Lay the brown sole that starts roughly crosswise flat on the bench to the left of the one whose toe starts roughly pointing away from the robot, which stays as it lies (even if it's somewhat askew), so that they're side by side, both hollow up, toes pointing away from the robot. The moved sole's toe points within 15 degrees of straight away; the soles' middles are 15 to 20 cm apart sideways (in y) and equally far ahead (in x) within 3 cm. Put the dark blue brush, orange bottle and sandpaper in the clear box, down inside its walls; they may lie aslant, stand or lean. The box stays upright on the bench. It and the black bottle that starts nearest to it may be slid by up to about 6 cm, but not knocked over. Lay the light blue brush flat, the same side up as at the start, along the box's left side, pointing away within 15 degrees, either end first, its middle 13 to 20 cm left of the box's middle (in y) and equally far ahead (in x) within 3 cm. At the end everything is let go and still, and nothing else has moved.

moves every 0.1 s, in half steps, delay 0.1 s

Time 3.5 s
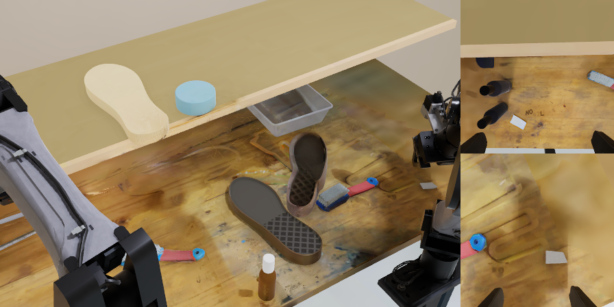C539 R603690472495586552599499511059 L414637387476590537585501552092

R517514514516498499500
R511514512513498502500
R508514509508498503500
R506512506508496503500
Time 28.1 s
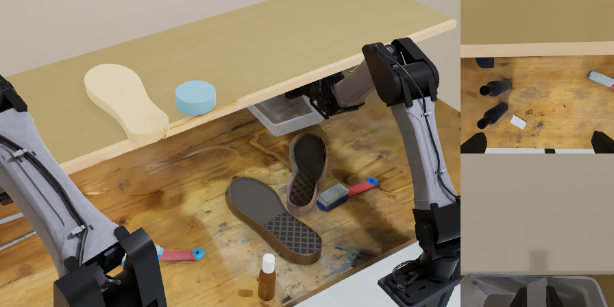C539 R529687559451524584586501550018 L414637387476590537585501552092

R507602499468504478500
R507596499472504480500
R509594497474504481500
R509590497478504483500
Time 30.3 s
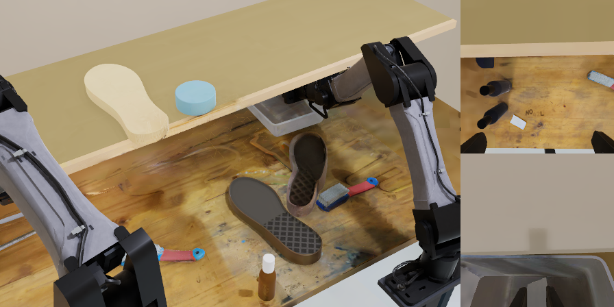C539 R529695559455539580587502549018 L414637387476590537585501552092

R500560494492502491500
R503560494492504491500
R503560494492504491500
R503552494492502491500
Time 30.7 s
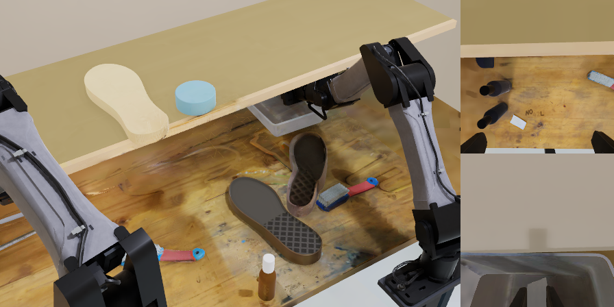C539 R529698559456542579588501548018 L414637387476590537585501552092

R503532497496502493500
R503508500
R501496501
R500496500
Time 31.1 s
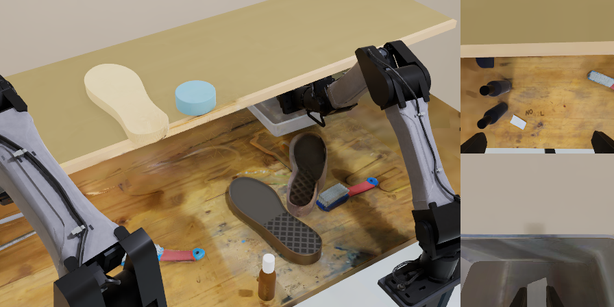C539 R529703558458545579588500547018 L414637387476590537585501552092

R499496501
R499496501
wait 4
R499498499500500503517
R500498500500500503517
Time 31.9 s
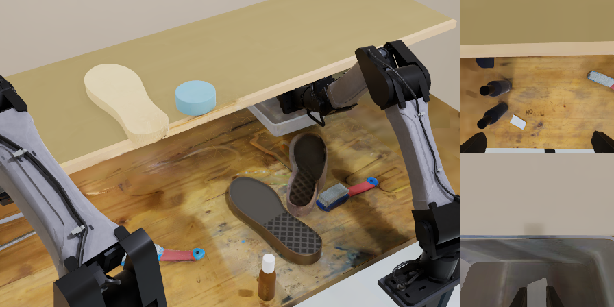C539 R529703558458545579588499547021 L414637387476590537585501552092

R499498499501500501511
hold
hold
hold
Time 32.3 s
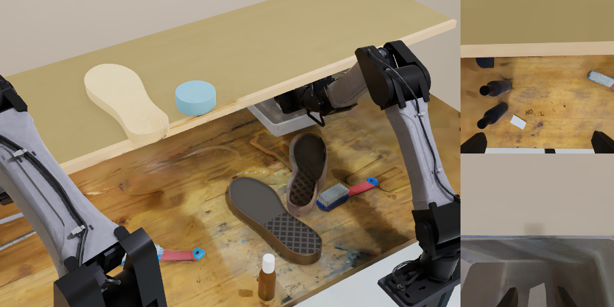C539 R529703558458545579588499547034 L414637387476590537585501552092

R500474497507498507500
R497450494512496513500
R500434494522496517500
R502418496529494522500
R503392497540494528500
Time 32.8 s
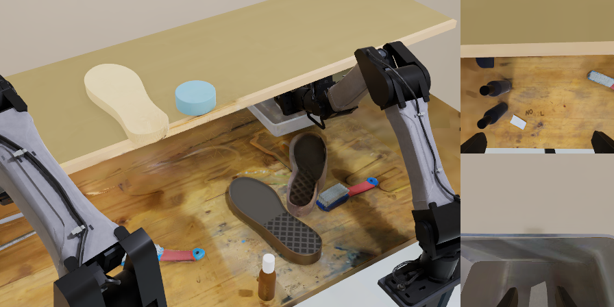C539 R529703557456540580588500548034 L414637387476590537585501552092

R502368496549494531500
R516366473547496529522
R531370454545496526522
R532386455536498523511
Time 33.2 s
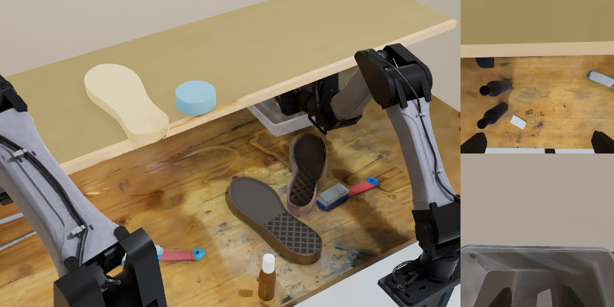C539 R529696554452525584587500550050 L414637387476590537585501552092

R536402451528496518500
R539418443520496512500
R544436427510494507500
R541450422506488503500
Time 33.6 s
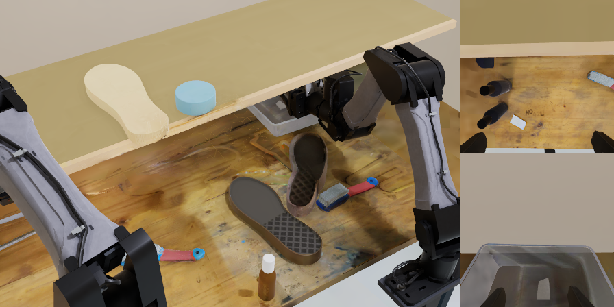C539 R534689544451517585587500550056 L414637387476590537585501552092

R537464420500482500500
R530478421497478497500
R527488419493472493500
R522496413489466488500
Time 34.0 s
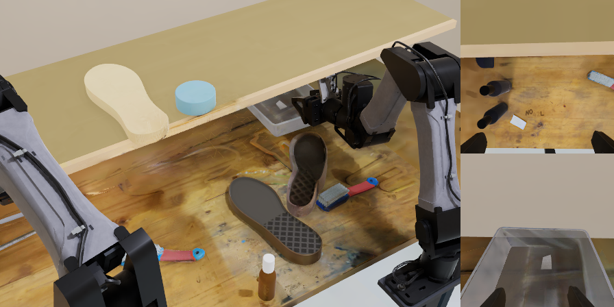C539 R541687531445520581583502556056 L414637387476590537585501552092

R517500428490470490500
R517508425486468486500
R517520420483464483500
R525526410478460480500
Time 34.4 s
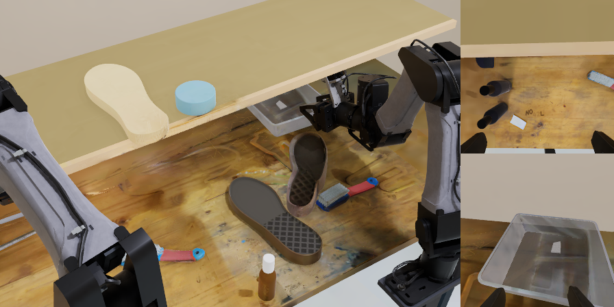C539 R544687523437526573576500565056 L414637387476590537585501552092

R526526406476458478500
R525526407476454475500
R525528404475452474500
R525530404475452474500
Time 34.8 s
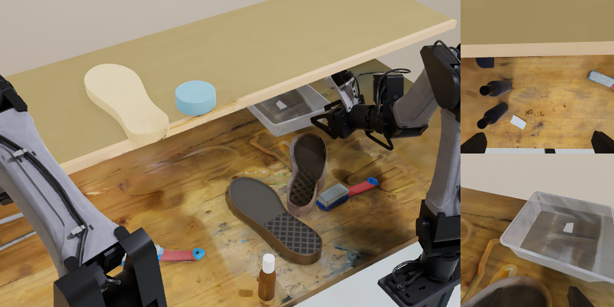C539 R549689514430538560565498576056 L414637387476590537585501552092

R525524407478452474500
R525518407479452476500
R526518403478452474500
R530520402478454471500
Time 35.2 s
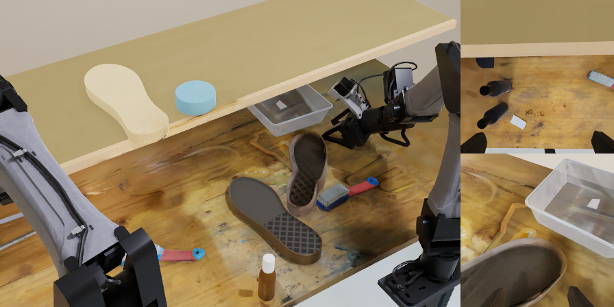C539 R554693504428556541546495589056 L414637387476590537585501552092

R535524400477454467500
R536524399477452467500
R539524399475450466500
R540522400477450467500
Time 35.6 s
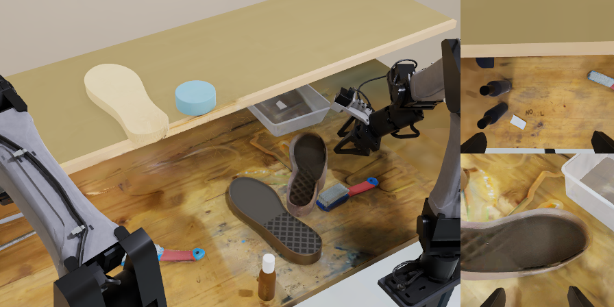C539 R558696497431568525528493596056 L414637387476590537585501552092

R540524398474450467500
R539520399474450467500
R536512405477450467500
R534504412479448470500
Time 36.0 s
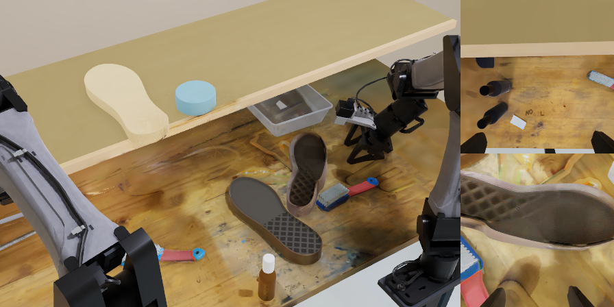C539 R563698489441580509505492600056 L414637387476590537585501552092

R531500417481452471500
R523500423479462478500
R521494424482460478500
R526486426486458477500
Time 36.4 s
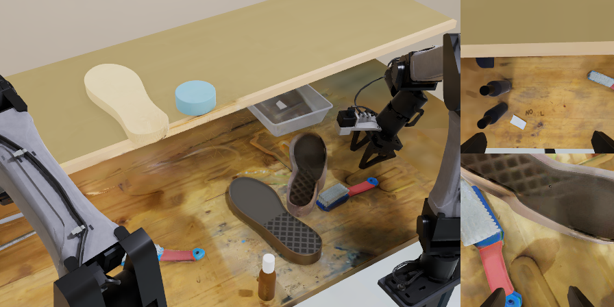C539 R567698484454589498481492598056 L414637387476590537585501552092

R523482431488458481500
R521482435488462484500
R515482441487474490500
R510482446486484494500
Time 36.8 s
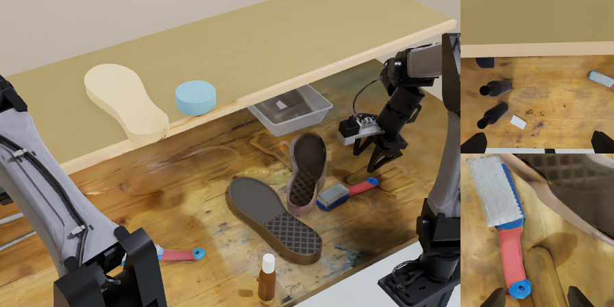C539 R570698481463593493464493593056 L414637387476590537585501552092

R507482452484490498500
R505480453484494498500
R504480455484496501500
R502480456484498501500
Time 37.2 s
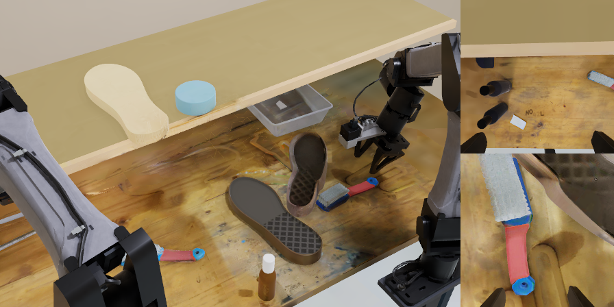C539 R570698480465593491461494592056 L414637387476590537585501552092

R502482459486498500500
R502486465486498500500
R501492472487500501500
R500496477489500500500
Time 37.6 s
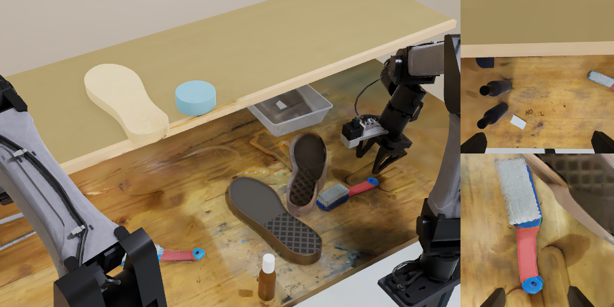C539 R571696477465593488460497592056 L414637387476590537585501552092

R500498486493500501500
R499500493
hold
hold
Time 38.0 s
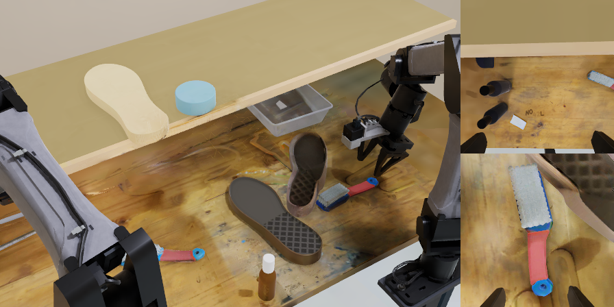C539 R571696475465593485460500591056 L414637387476590537585501552092

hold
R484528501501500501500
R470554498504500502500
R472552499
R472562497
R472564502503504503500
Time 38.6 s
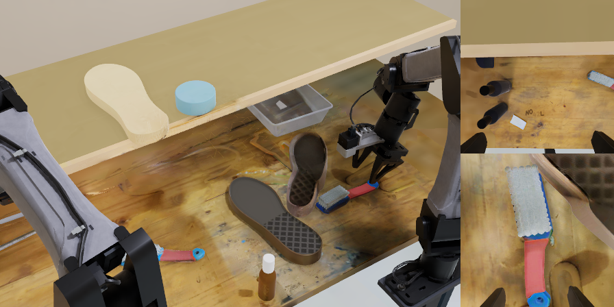C539 R568700473466593485457499590056 L414637387476590537585501552092

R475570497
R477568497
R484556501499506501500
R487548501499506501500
